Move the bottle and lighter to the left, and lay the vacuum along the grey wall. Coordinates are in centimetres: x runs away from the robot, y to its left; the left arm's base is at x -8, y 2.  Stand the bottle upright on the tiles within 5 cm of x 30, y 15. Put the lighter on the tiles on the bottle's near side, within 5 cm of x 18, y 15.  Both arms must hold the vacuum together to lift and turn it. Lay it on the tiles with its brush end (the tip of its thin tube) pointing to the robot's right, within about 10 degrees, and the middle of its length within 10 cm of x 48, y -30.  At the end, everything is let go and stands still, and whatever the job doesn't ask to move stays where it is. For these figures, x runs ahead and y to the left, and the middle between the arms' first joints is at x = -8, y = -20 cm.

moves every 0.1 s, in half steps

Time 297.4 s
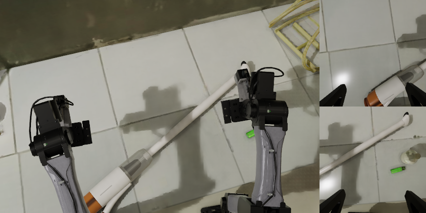C564 R564729360493588547598498518092 L433731339492589545598500517092

R517514507504504501500 L489494494502498500500
R534530514506510499500 L477486490506494501500
R551542522513516498500 L464478483509492504500
R560536529523520498500 L459470480515490505500
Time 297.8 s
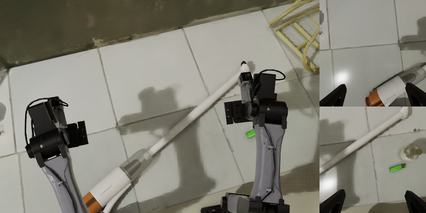C564 R568736361495590544599499513092 L430731338490589545598500521092

R565526534531520496500 L461460479519492506500
R566522541538522495500 L463454479525492509500
R567522547540524495500 L465450479527492509500
R563518546538524495500 L467452482527492509500
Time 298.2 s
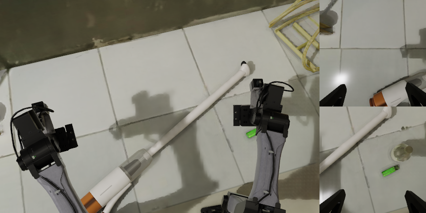C564 R579748364504585552600497498092 L421726333482585550595501532092

R564514550540526495500 L466456484527492509500
R568512551542530494500 L466458486527492509500
R567510547540530493500 L468462488525494509500
R569508547540532493500 L468460488525494509500
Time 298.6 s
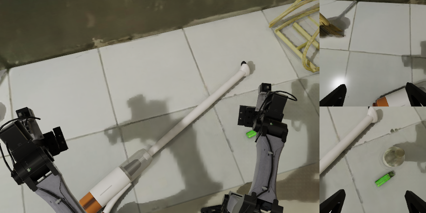C564 R587758369511580559599497486092 L414722330475579556592501540092

R572508548542532494500 L468460488524494511500
R576512549542534492500 L466458486524494511500
R574518548538532493500 L466458486523496510500
R568516549534528492500 L470458488521498510500
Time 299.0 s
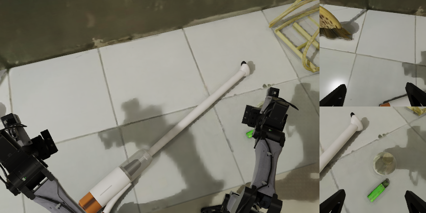C564 R596766373521572566596498472092 L407719326469574560588499547092

R561514546530524493500 L475460491517502509500
R552510540528522493500 L482460497515504509500
R545500533523518494500 L486460499515504509500
R537498529521514496500 L487460504513506508500
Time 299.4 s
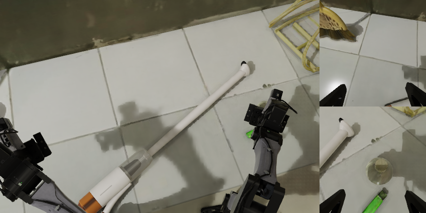C564 R601772377527567569594499465092 L403717324466571562587498550092

R532496524517512495500 L487466504511506508500
R525500519513510496500 L489468504509508508500
R522502514511508498500 L491470502507508507500
R520504514509508498500 L493470503507508507500
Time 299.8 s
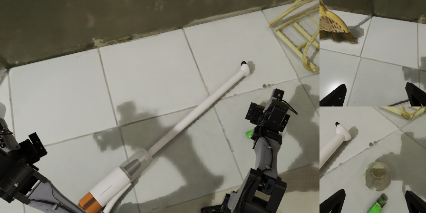C564 R603773379529564571593499463092 L401715324466570563587499549092

R518506512509508498500 L496472501507506505500
R518508512507508497500 L498476500506506503500
R517502509507506497500 L500478500506506503500
R515494509506506499500 L504482501504506503500
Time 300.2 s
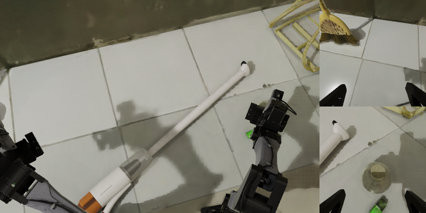C564 R603776380530564571593499462092 L399713324465569564587499549092

R513490506508506499500 L508486501504506503500
R513492506506506499500 L508486501504506501500
R513492506506506499500 L508486501504506501500
R513492505506506499500 L508486501504506501500
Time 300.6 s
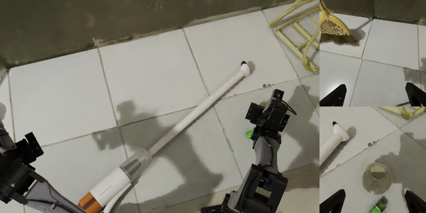C564 R604775380530564571593499462092 L399713324465569564587499549092

R513492505506506499500 L508486501504504503500
R511492504506506499500 L508486499
R511494504506506499500 L508486499
R511494504506506499500 L508486499
R511494504504504499500 L508486499
R511494504504504499500 L508486499
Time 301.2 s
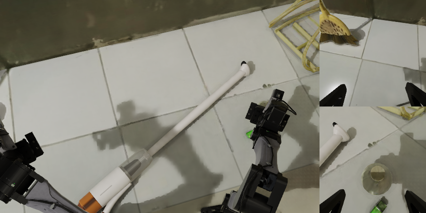C564 R604775380530563572593499462092 L399713324465569564587499549092

R511494504504504499500 L508486499
R511494504504504499500 L506486499
R511494504504504499500 L506490499
R511494504504504499500 L504494499
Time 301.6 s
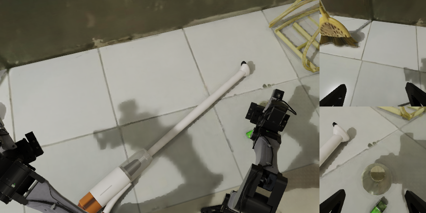C564 R604775380530563572592499462092 L399712324465567565588500547092

R511494504504504499500 L505498497
R510494502 L505498497
R506494501 L505498497
R504496501 L505498497
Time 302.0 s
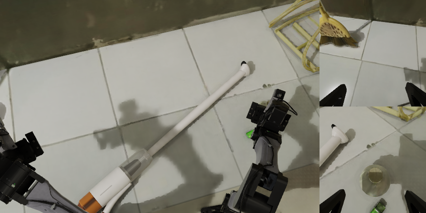C564 R605775381531562572592499461092 L400712324466567565588499547092

R502496500 L505498497
R502496500 L505498497
R502498500 L503498496
R502496500 L502496498
R502496500
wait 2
R502498500
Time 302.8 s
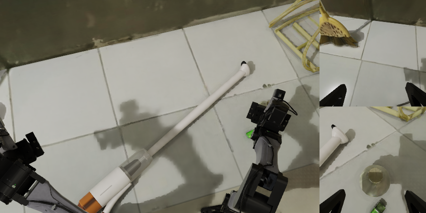C564 R605775381531562572592499461092 L400712324466567565588499547092

hold
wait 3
R505520505
R508540512
R513568519
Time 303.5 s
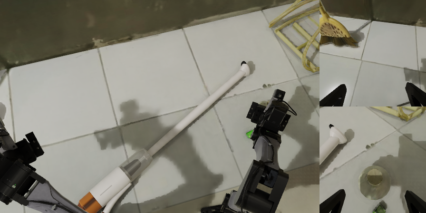C564 R606779382532562572592499460092 L400711324465567565588500547092

R514578523
R512552521
R512536525507500497500
R513522527511500496500
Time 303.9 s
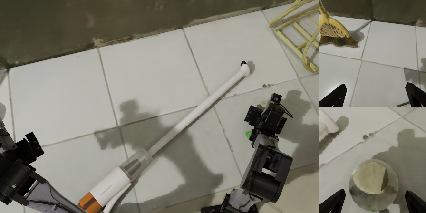C564 R607789383531565570592499460092 L400711324465567566588500547092

R512530525509500498500
R509532518
R505526515
R506518513
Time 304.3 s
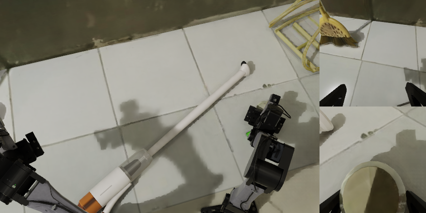C564 R608795386532563571591499460092 L400711324465567566588500547092

R504516511
R502516509
R502518509
R503520507
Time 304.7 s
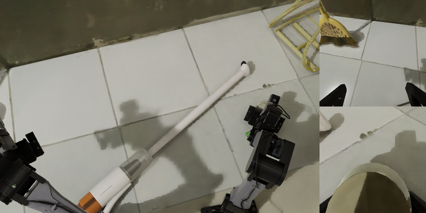C564 R609798388532562572591499459092 L400711324465567566588500547092

R501518506
R501510506
R501504504
R499502504500500500495
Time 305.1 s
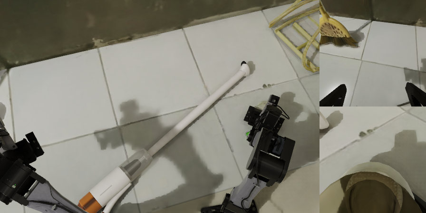C564 R609799388532562572591499459091 L400711324465567566588500547092

R500502502500500500495
R500504502500500500490
R500504502500500500490
R498504502500498500490
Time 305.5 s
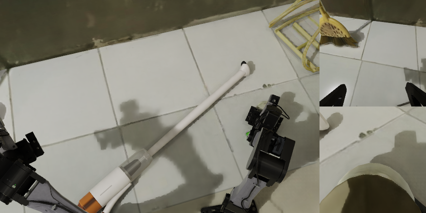C564 R609799388533561572591500459080 L400711324465567566588500547092

R498506502498498500490
R498506502498498500490
R498506502498498502490
R498506502498498502495
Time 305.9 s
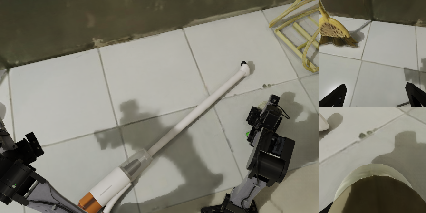C564 R609799388533561572591499459073 L400711324465567566588500547092

R498506502498498500495
R498506502498498500495
R498506502498498502505
R498506502
R498506502
R498506502
R498506502
R498506502
R498506502
R498506502
R498506500
R498506500
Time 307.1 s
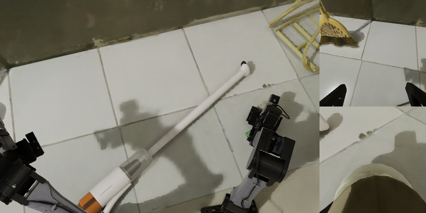C564 R609799388533561572591499459073 L400711324465567566588500547092

R498506498
R498506498
R498482498
R498458498
R485420495498494500500
R469380492500488500500
R432360492505482497500
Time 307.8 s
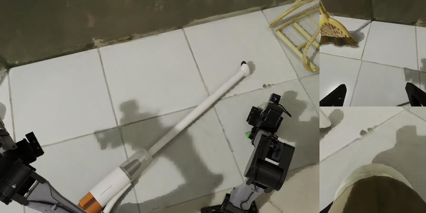C564 R608793386531566569591500460073 L400711324465567566588500547092

R403356498511476496500
R385392497509472496500
R388430491505474497500
R403450484502480498500
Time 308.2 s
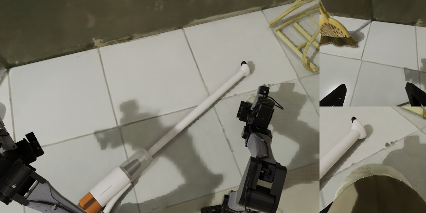C564 R591779386521563575597500474073 L400711324465567566588500547092

R434462484504488499500
R434460482506490499500
R431458479507490497500
R415452478509486498500
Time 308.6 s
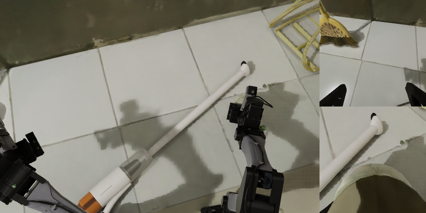C564 R580777384514565575598499482073 L400711324465567566588500547092

R436454482511488498500
R438456482511490498500
R437460480509488498500
R419458479508484499500
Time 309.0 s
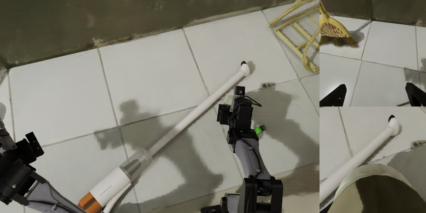C564 R571775383509565576599499490073 L400711324465567566588500547092

R434458482510488500500
R438456482510490500500
R436454482510488500500
R420450481510484500500
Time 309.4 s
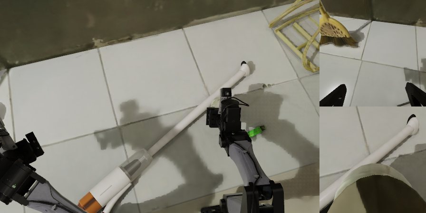C564 R557774380499566575600499502073 L400711324465567566588500547092

R439448487512488500500
R441442491514488501500
R436436494518488501500
R418428495520484504500
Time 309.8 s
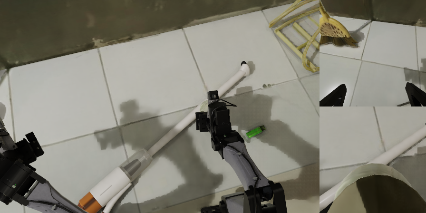C564 R545774377492568573599498512073 L400711324465567566588500547092

R435426500520488504500
R439426501519488506500
R435430500519488506500
R416434495517482505500
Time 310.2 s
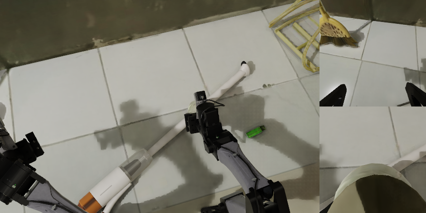C564 R534771375484567573597499522073 L400711324465567566588500547092

R431440497515486505500
R433446500515486505500
R431454499513486505500
R414458494511482504500
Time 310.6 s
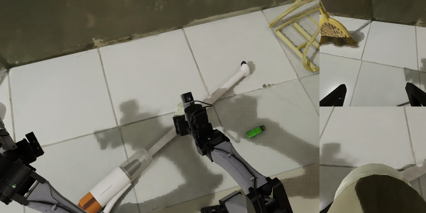C564 R523770373476566571594498533073 L400711324465567566588500547092

R431456499511486506500
R431452501513486506500
R427454501513486506500
R407456495513480506500
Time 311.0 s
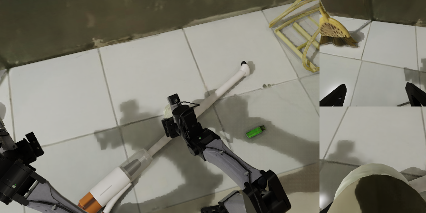C564 R514769372471567568591498541073 L400711324465567566588500547092

R425456498513484508500
R427456501514486511500
R418454503516484511500
R396454499516478513500
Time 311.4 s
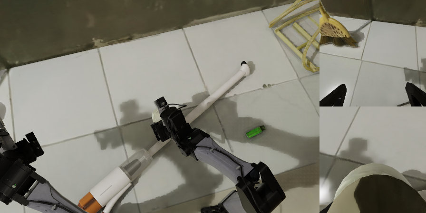C564 R502772369464569563586498551073 L400711324465567566588500547092

R414448502518482513500
R416448505517482515500
R410448504517480515500
R390452500516476515500
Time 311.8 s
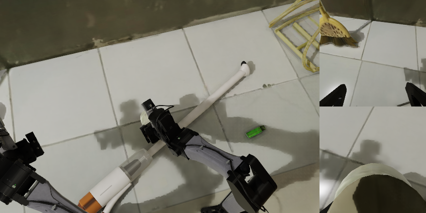C564 R491773368459569560582498558073 L400711324465567566588500547092

R407452497516478515500
R407454497516478515500
R403454494515476517500
R385458493515472517500
